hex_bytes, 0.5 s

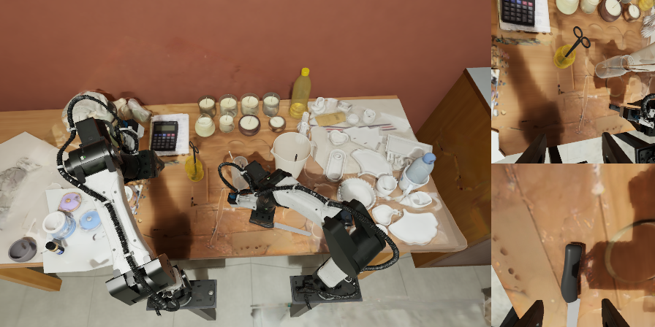R 30 920 364, -15 99 4, 20 -1 98, 49. L -259 675 404, 26 83 49, 95 -30 0, 49. Camera 1000, -2 85 52, 100 2 0

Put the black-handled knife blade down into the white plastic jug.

8FF7F184281060A855777800800800800800800786
